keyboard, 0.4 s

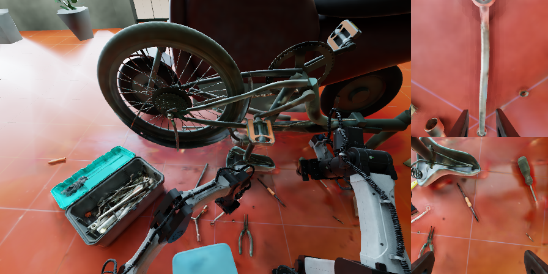R 374 569 370, -2 88 47, 100 -1 5, 94. L 77 846 349, -1 100 -1, 65 0 -76, 29. Camera 887, -1 72 69, 100 2 0

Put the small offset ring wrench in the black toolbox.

L> f10 s1
